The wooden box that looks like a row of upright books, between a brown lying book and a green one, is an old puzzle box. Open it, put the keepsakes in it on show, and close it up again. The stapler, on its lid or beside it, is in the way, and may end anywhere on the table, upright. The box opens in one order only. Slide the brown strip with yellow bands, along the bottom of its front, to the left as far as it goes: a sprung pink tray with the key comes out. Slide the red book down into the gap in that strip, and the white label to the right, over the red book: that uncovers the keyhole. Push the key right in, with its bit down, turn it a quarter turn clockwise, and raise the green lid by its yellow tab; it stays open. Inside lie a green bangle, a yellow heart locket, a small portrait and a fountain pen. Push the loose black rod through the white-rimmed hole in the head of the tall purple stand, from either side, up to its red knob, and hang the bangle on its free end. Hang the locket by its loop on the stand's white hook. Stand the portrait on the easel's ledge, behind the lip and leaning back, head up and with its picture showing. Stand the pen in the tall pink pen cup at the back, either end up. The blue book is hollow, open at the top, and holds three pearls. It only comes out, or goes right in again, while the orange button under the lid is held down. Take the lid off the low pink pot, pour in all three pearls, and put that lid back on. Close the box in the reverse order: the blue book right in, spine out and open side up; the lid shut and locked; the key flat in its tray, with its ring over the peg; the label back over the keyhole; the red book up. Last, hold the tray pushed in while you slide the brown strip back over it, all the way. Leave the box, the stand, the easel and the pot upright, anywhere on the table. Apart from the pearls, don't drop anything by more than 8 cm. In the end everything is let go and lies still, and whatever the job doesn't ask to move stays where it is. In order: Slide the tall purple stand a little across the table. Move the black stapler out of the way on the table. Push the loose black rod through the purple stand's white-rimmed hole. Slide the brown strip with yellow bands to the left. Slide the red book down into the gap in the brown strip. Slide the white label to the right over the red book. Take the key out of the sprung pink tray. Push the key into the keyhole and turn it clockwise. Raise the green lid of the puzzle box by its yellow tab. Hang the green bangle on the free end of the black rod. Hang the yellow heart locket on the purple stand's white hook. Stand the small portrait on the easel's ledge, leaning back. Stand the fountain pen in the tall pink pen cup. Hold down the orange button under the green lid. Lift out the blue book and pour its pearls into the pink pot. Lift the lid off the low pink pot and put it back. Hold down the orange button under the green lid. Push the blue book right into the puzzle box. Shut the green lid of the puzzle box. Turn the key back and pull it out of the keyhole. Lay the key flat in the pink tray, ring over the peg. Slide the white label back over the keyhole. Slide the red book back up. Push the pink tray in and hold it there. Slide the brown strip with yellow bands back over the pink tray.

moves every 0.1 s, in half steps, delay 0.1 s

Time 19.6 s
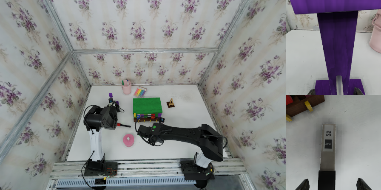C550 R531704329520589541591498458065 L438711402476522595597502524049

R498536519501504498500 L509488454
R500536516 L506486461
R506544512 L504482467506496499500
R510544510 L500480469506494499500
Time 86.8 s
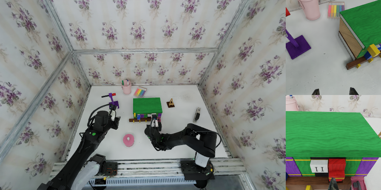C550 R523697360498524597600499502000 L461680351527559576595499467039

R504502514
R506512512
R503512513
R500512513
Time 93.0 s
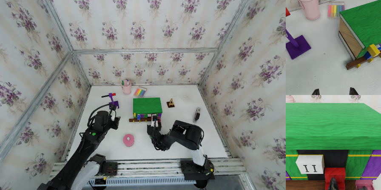C550 R524708364497521598600500503000 L461680351527559576595499467039

R504478475
R504460457
R477458461
R440452475505504504500
R424454492508506509500
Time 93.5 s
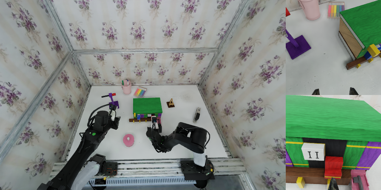C550 R520706358496525597600494505000 L461680351527559576595499467039

R420458507507506511500
R433472516505508507500
R444474519505508507500
R449472515507506508500
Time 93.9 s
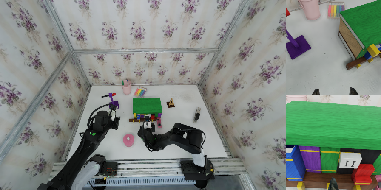C550 R510705361497525597600494504000 L461680351527559576595499467039

R475472515507504508500
R493470515508504509500
R505468517507504511500
R505468517507504511500
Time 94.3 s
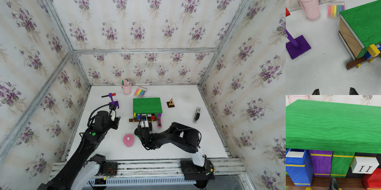C550 R509706362498525597600493504000 L461680351527559576595499467039

R505470517508502512500
R498468512508500512500
R497468510508498512500
R497466513507498513500
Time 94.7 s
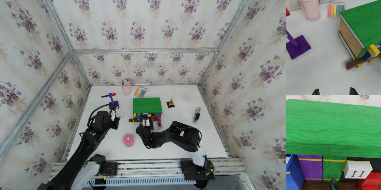C550 R511706364500525597600492502000 L461680351527559576595499467039

R497466513507500513500
R492464509507500513500
R488462506509498515500
R485462503509498515500
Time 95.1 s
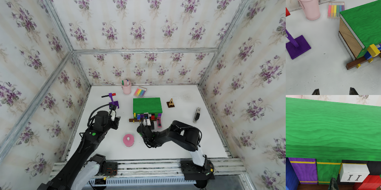C550 R512707365500526597600492503000 L461680351527559576595499467039

R486462504509498515500
R487462503507500513500
R487464503507500513500
R489464504508500512500
